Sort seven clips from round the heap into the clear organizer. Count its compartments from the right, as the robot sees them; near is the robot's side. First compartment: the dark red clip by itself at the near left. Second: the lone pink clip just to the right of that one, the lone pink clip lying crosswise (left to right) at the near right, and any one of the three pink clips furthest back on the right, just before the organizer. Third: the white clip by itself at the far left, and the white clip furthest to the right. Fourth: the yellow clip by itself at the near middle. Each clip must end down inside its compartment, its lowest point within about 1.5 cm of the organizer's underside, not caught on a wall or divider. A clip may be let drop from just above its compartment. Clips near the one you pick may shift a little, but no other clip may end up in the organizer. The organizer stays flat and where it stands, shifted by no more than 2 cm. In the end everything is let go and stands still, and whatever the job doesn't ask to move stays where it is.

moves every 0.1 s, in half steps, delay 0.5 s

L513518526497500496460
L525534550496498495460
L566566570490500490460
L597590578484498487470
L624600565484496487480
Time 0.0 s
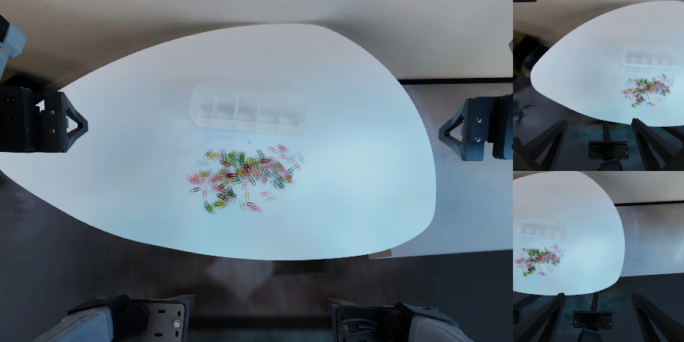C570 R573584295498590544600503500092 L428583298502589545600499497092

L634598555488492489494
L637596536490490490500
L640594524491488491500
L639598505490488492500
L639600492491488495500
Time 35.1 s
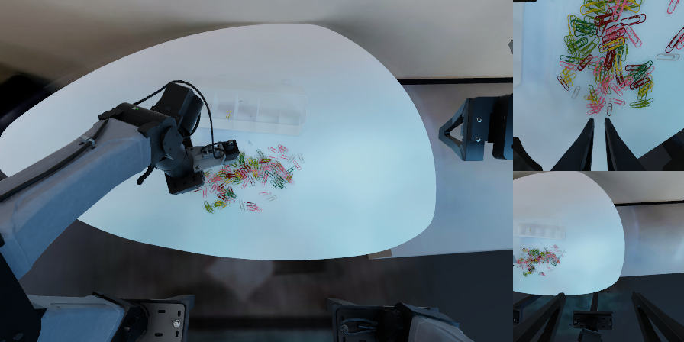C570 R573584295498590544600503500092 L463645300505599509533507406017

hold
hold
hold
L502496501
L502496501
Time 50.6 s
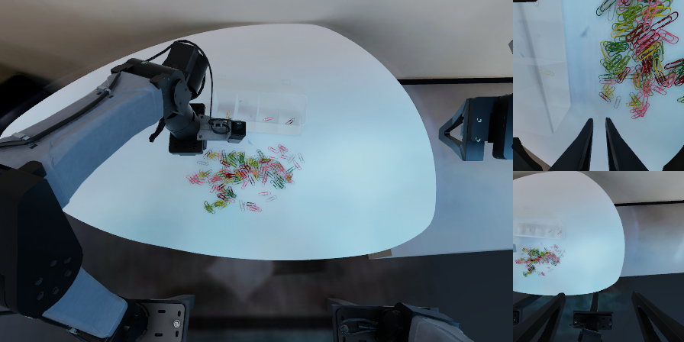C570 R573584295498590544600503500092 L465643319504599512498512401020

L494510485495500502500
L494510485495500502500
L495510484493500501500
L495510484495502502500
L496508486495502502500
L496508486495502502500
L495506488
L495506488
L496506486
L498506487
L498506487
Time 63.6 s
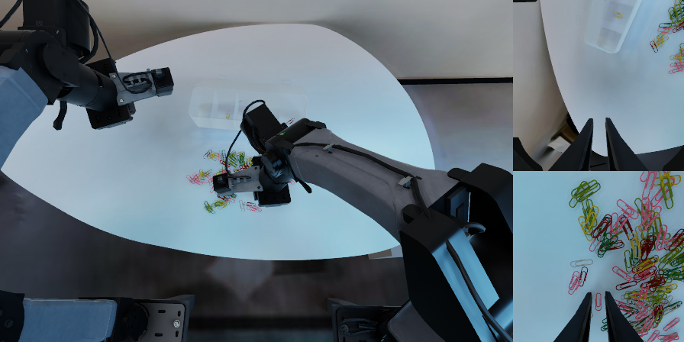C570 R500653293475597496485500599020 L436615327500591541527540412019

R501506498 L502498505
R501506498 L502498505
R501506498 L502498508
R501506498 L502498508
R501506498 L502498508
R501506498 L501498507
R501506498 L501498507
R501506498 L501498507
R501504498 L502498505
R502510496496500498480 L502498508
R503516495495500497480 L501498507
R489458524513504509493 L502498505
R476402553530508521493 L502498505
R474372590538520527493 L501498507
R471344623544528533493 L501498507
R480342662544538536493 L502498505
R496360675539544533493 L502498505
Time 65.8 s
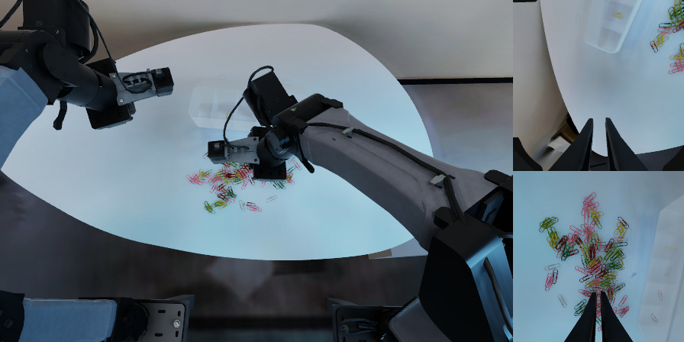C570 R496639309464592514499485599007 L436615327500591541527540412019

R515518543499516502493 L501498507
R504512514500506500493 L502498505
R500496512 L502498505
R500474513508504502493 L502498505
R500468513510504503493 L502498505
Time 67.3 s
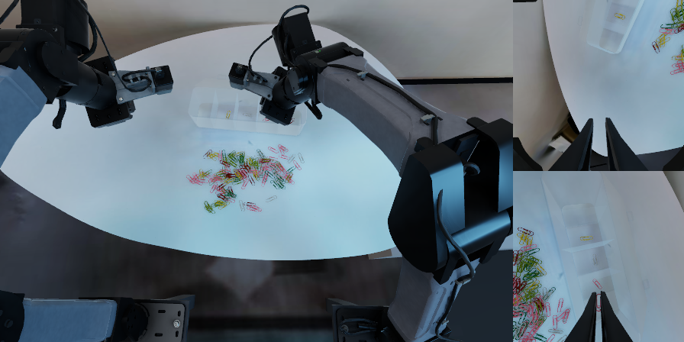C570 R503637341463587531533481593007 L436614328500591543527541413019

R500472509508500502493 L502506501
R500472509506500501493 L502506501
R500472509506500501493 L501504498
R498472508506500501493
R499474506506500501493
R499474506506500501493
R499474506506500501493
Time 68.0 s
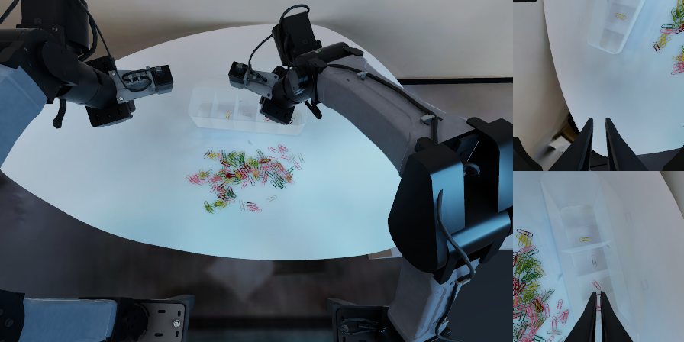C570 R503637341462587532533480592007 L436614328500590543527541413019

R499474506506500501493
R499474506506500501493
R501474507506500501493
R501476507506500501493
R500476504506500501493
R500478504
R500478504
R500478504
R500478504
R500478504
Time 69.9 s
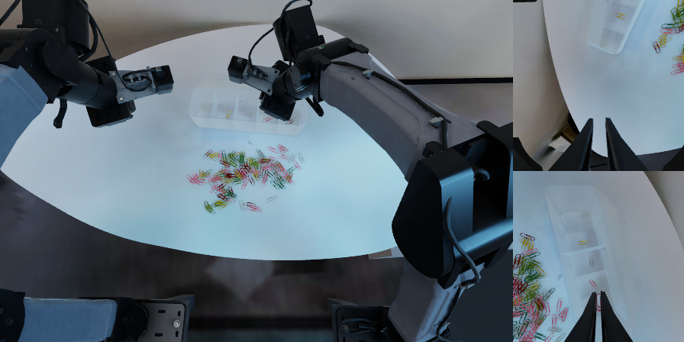C570 R502633342461585535533478592007 L436615328500591542527541413019

R501482503504500500515
R501462503508500502515
R498440487511506508512
R492426473511510513500
R485474419492518514500
R473542369473522512500
R488628380454522500500
R511674422448522490500
R532660470458520486500
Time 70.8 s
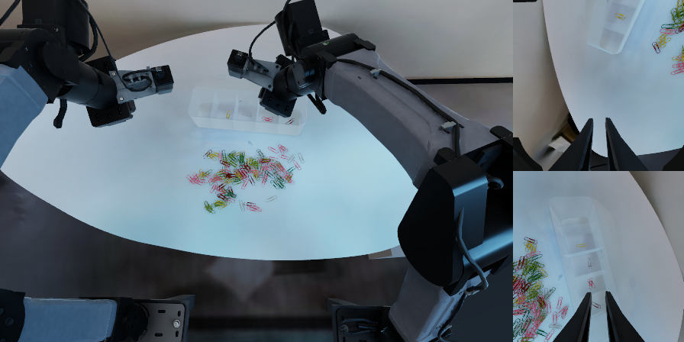C570 R502626342459583539535475590021 L436615328500591542527541413019

R544652483464514483500
R539620483472510485500
R530588482479506489500
R520568484484504491500
R519564483484504491500
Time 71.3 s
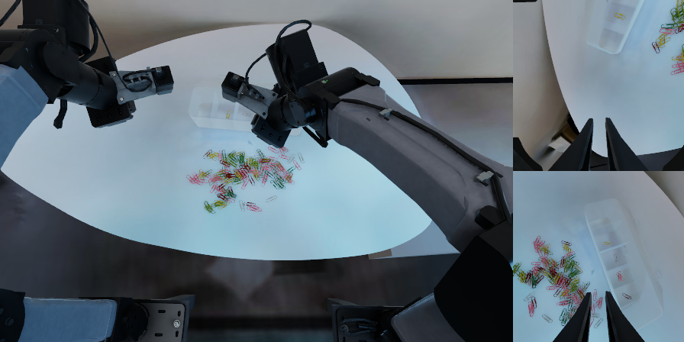C570 R499630325458585532544488589021 L436615328500591542527541413019

R519564483484504491500
R519564483484504491500
R519564481484504491500
R519564483484504491500
R519558483487504491500
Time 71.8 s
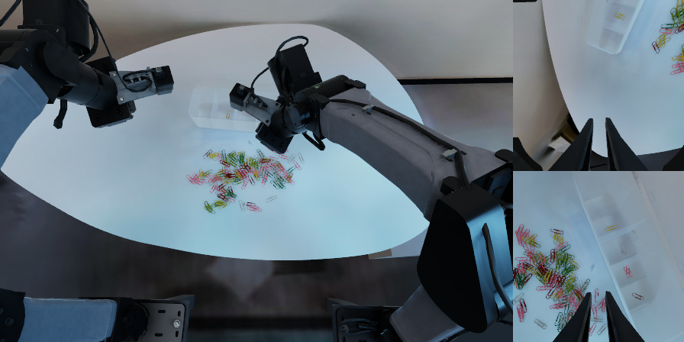C570 R502639325462588527547493588021 L436615328500591542527541413019

R517550486489504492500
R517546486490504492500
R515544485489502494500
R515544485488502493500
R514542487489502494500
R514542487489502494500
R514542487489502494500
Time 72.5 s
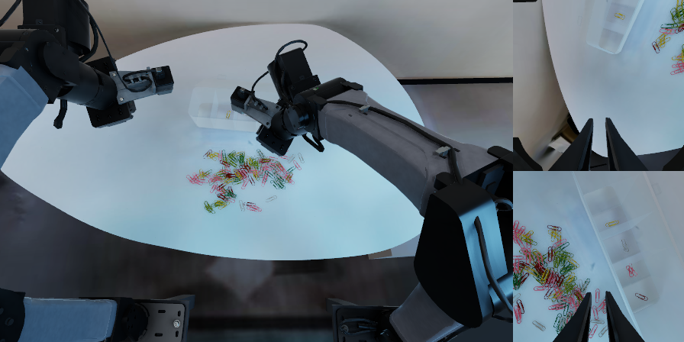C570 R502641324463589526547494588021 L436615328500591542527541413019

R514542487489502494500
R514542487489502494500
R514538487489502494500
R508528489493502496500
R505512496
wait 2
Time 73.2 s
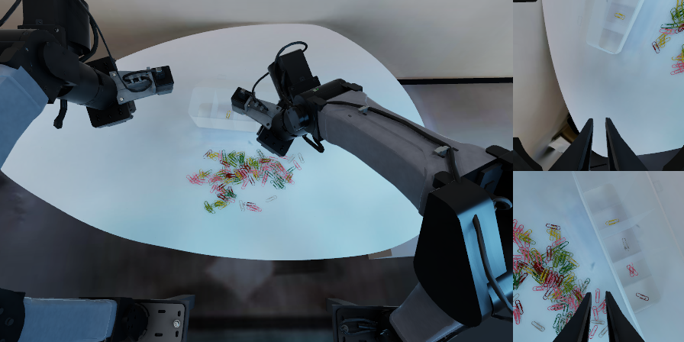C570 R502642324463589526548494588021 L436615328500591542527541413019

hold
R513520498496500495500
R523540495490500492500
R524546493489500492500
R517544489490498492500
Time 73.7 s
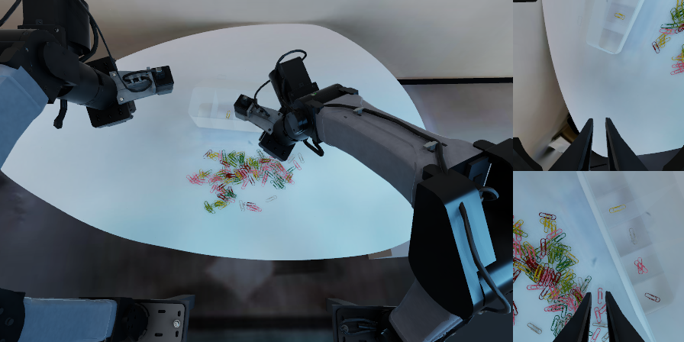C570 R504647322465591522548497588021 L436615328500591542527541413019

R510542485490496492500
R504544484490494492500
R499520493495496497500
R494504499500498500500
R495504497
R495504497
R495504497
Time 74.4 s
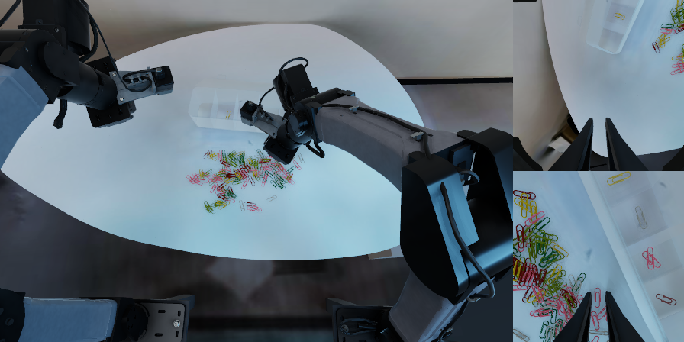C570 R507653322468593518550501586021 L436615328500591542527541413019

R496506495
R496506495
R496506495
R496506495
R496504495
R496504495
R496504495
R496506495
R496506495
R496504495
R497510494496496498479
R498514492496496498479
R481468494508494502493
R463420496519490508493
R456366515533494515493
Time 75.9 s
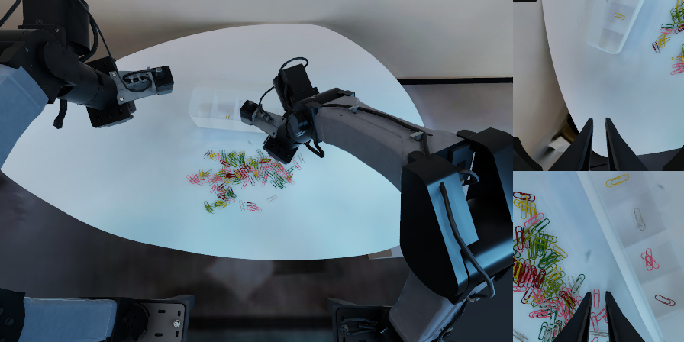C570 R507653322468593519550500586021 L436615328500591542527541413019

R445314534547498523493
R474314577547524526493
R505338617541548525493
R514396633528560524493
R517440632517566523493
R508508582500548512493
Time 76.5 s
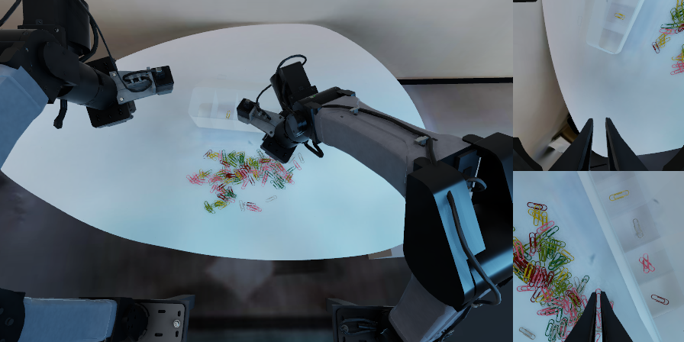C570 R505650322467592520549499587007 L436615328500591542527541413019

R500558530488528500493
R498542504489512499493
R496510503498506499493
R495490504
R495486504
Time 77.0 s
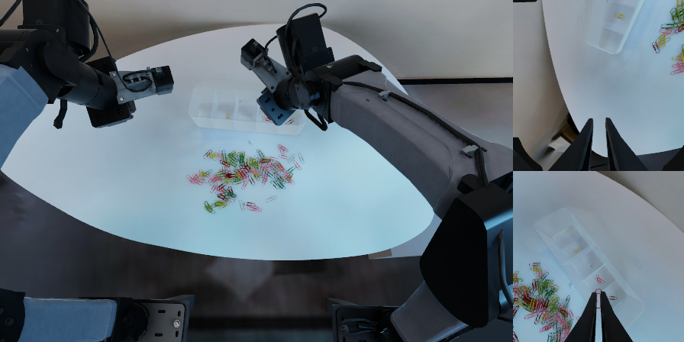C570 R504628341465581547571490570007 L436615328500591542527541413019

R495486504
R495486504
R495486504
R494486503
R494486503
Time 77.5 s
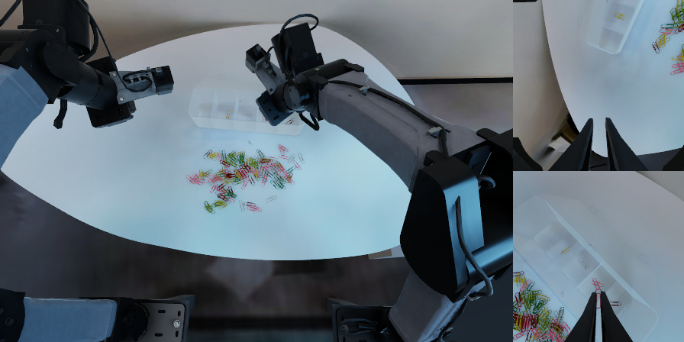C570 R505636342469584545577494564007 L436615328500591542527541413019

R494486503
R494486503
R494486503
R494488503
R492466502507500504514
R491444504511500506511
R504424502516506509509
R514404499520514513500
R544408460516530516500
R572430423508544518500
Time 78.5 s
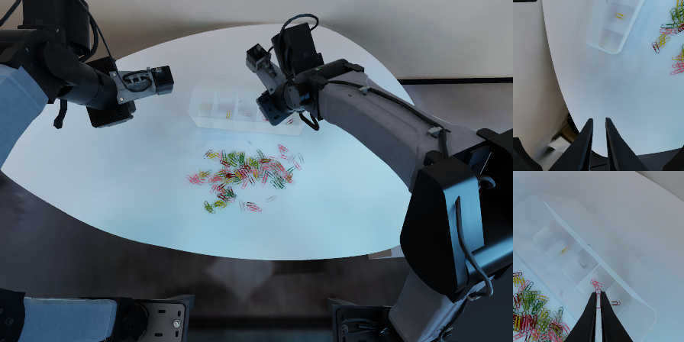C570 R505636343470584545577494563007 L436615328500591542527541413020

R592486398495554513500
R595524397489558512500
R572568430482548504500
R553596458477534496500
R528586481479518493500
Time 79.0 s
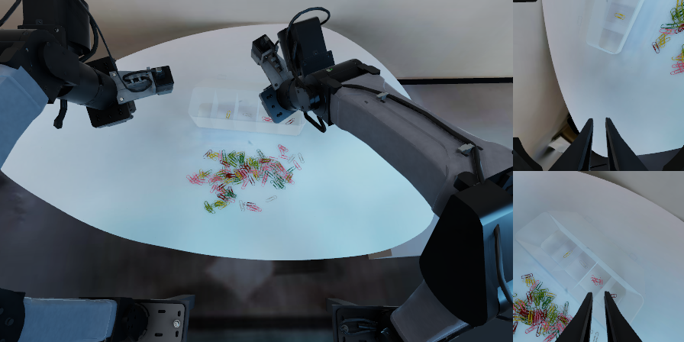C570 R507629341469581551581494559018 L436615328500591542527541413020

R516584484478506490500
R513560484483502493500
R513536489491502495500
R512518491495502497500
R512516491
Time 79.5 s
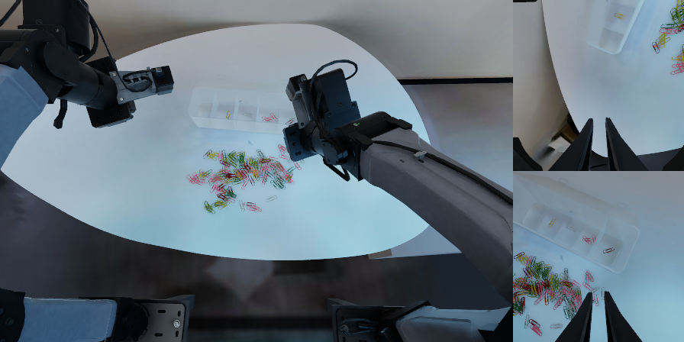C570 R520637321481586548594501534018 L436615328500591542527541413020

R512516491
R512516491
R512516491
R512516491
R510512494
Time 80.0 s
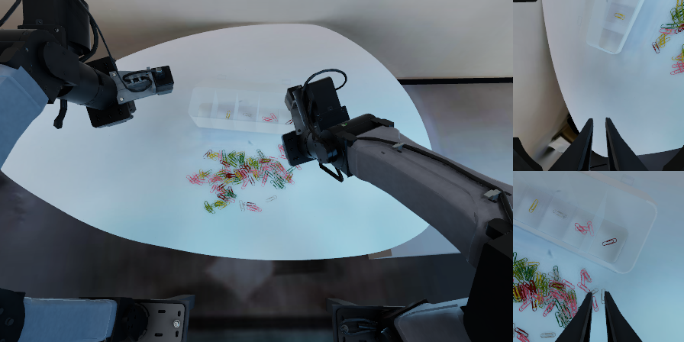C570 R521644320484589542594501533018 L436615328500591542527541413020

R508508498
R507504499
R505504498
R504504500
R504504500
R504504500
R504504500
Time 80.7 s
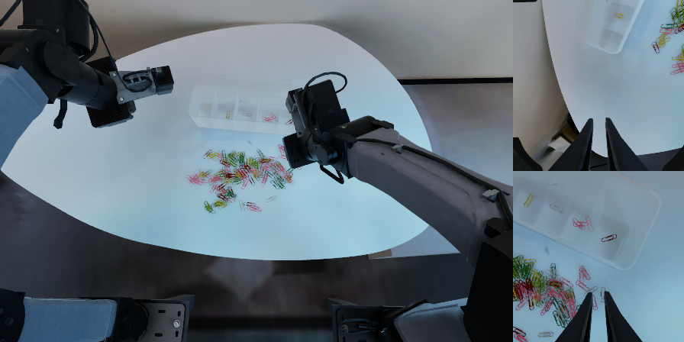C570 R522645319485590541594501533018 L436615328500591542527541413020

R504504500
R504504500
R504504500
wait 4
R508522493494496494500
R517542486490494490500
R518548485487494491500
R513542484489492492500
R507536488490492492500
R503538486489492494500
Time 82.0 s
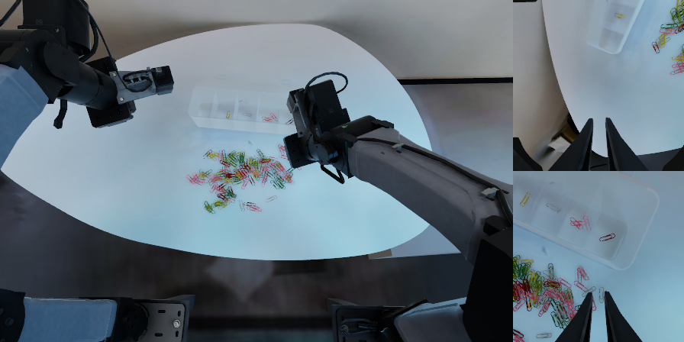C570 R522646319485590541595501532018 L436615328500591542527541413020

R498518492495496497500
R493504496498498499500
R494504494
R496504495
R496504495
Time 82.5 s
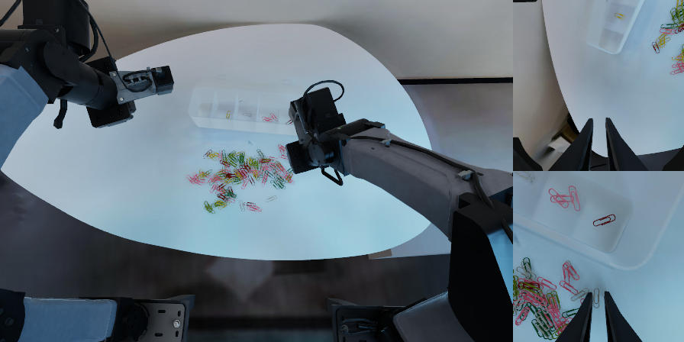C570 R525653317489593535595499532018 L436615328500591542527541413020

R496504495
R496504495
R496504495
R496504495
R497504496
R497504496
R497504496
R497504496
R497504496
R499504497
R499504497
R499504497
R499504497
R499504497
R498510495496498498482
R499516493495498497482
R500468504508500502494
R497420514520500509493
R479366534537498516493
R461312554552496522493
R426314585551490523493
R397340606546486520493
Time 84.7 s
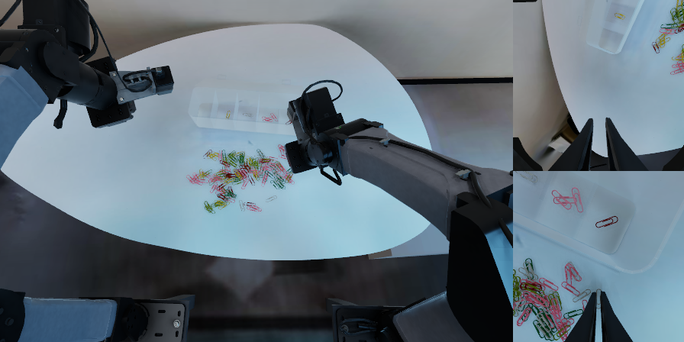C570 R524653317489593535595499533007 L436615328500591542527541413020

R376390610534484516493
R370442600521482511493
R380476583514484508493
R390480572514486508493
R431498542507490504493
R467520523502496501493
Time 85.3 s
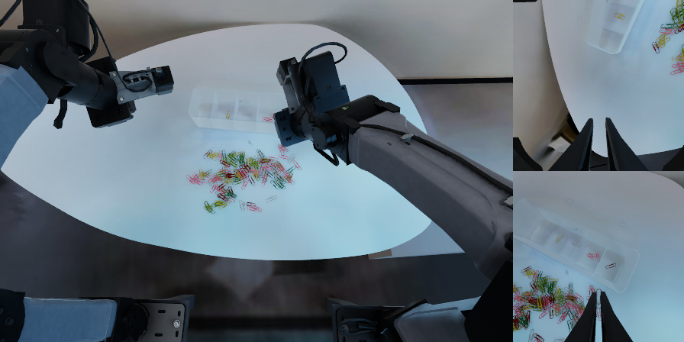C570 R513630330478581554593501537007 L436615328500591542527541413020

R492510510
R497490510
R496470511506500506493
R496466511508500507493
R496464511508500507493
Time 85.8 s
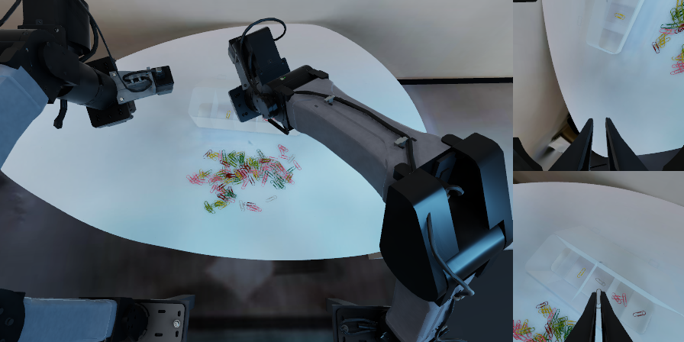C570 R492633344472579554589501545007 L436615328500591542527541413020

R496464511508498507493
R496464511508498507493
R494466511508500507493
R494464511508500507493
R496464511508498507493
R496466511509498505493
R496464511508500507493
R496464511508500507493
R494442511513498509514
R495416513517498511513
R495390513522500514511
R496362511527500517500
R534332514532506520500
R573308517536514522500
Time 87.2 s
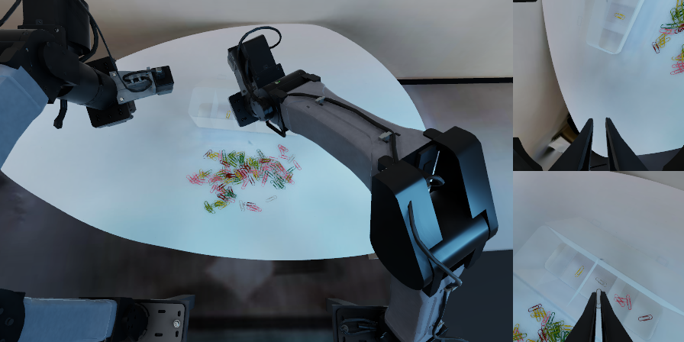C570 R492638343473581552589500546008 L436615328500591542527541413020

R628330513532524517500
R671368511523532512500
R690412499517536507500
R684436484511536504500
R677444464511536504500
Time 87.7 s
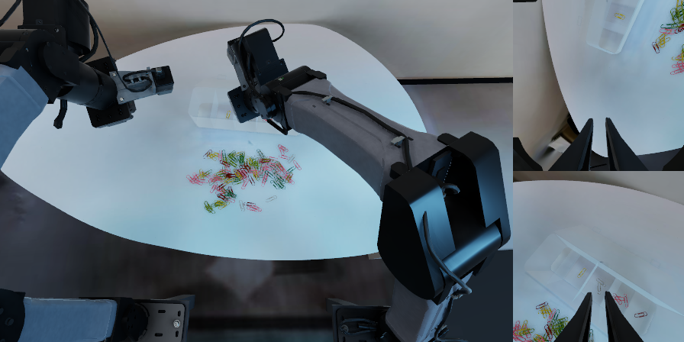C570 R492633344472579554589500546019 L436615328500591542527541413020

R672438457514536503500
R670438443516538504500
R667442436517538502500
R644450433515534501500
R625454434515530501500
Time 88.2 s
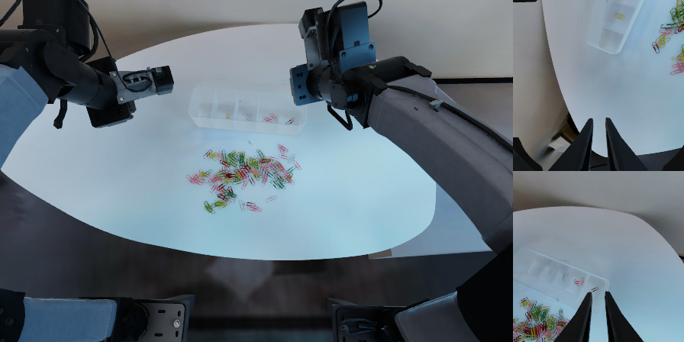C570 R526618344483574565597501524019 L436615328500591542527541413020

R586472447511522501500
R562488457507516499500
R532486474507508499500
R518478485509504500500
R510462494513502500500
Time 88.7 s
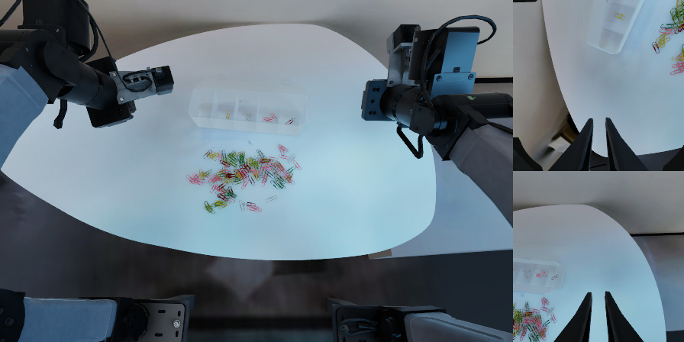C570 R559616332501574567600501497019 L436615328500591542527541413020

R509458496516502500500
R509458496516502500500
R509458496516502500500
R511456497516502500500
R511456497516502500500
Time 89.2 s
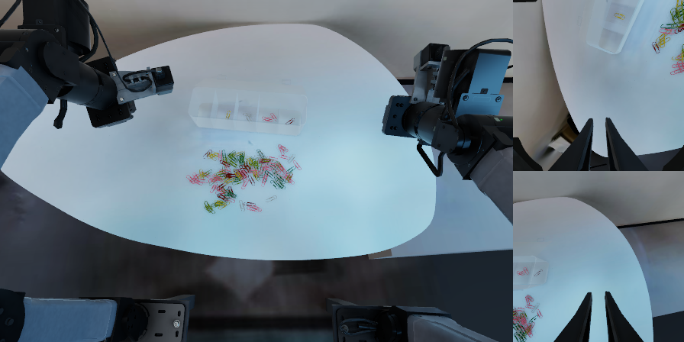C570 R568619326507576565599501489019 L436615328500591542527541413020

R509458500514502499500
R506466501513500500500
R506468501512500500500
R506468501512500500500
R506468501512500500500
R506468501512500500500
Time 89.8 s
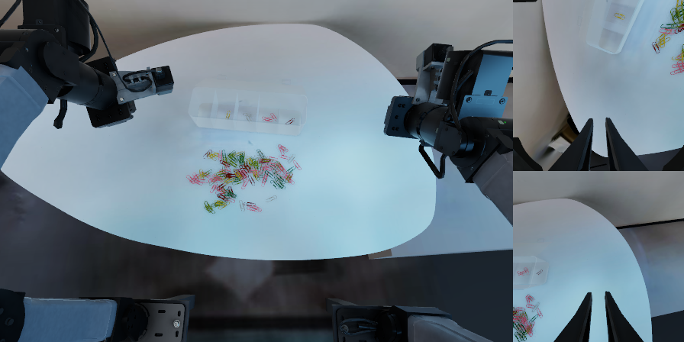C570 R568618326507575565599501488019 L436615328500591542527541413020

R506468501512500500500
R504470502512500500500
R501478503509498500500
R498490504
R498498504
R498498504
R497498505
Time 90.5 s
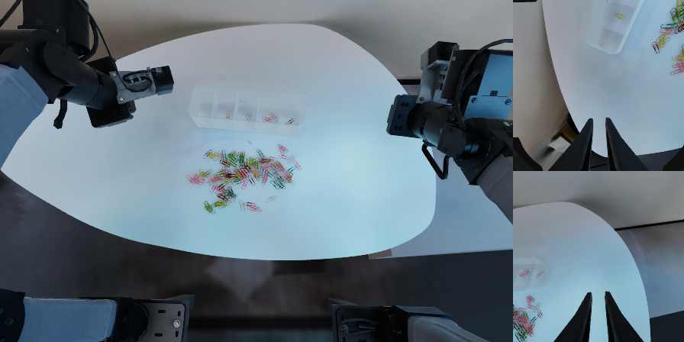C570 R569616325508574567599501488019 L436615328500591542527541413020

R497496505
R497494505
R499494506
R499496506
R497494505
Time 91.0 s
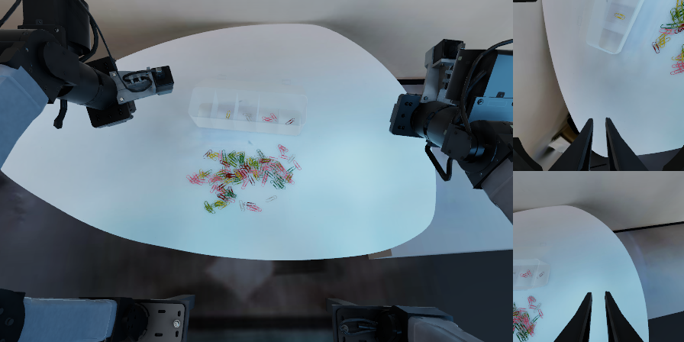C570 R569615325508573568599501487019 L436615328500591542527541413020

R497494505
R497496505
R497494505
R497494505
R497496505
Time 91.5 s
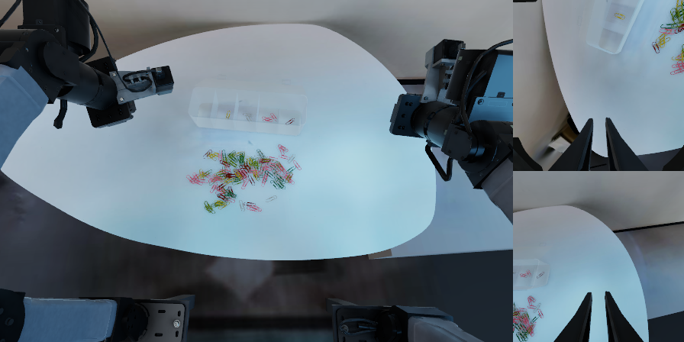C570 R569615325508573568599501487019 L436615328500591542527541413020

R497496505
R497494505
R497494505
R497496505
R497494505
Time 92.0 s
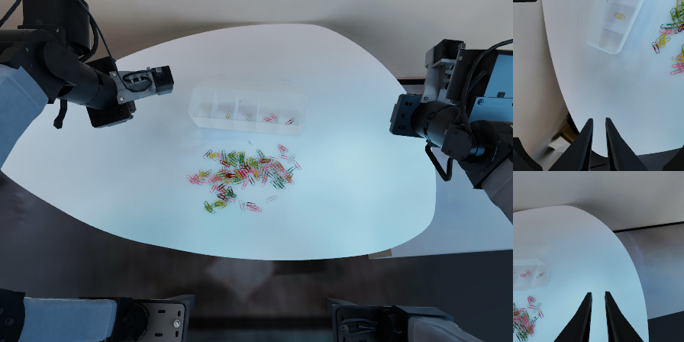C570 R569615325508573568599501487019 L436615328500591542527541413020

R497496505
R497496505
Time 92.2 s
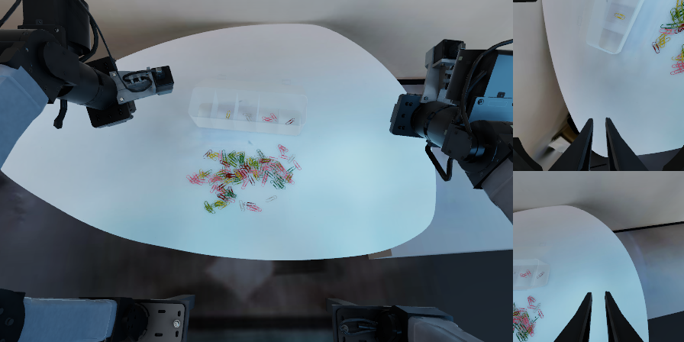C570 R569615325508573568599501487019 L436615328500591542527541413020

done
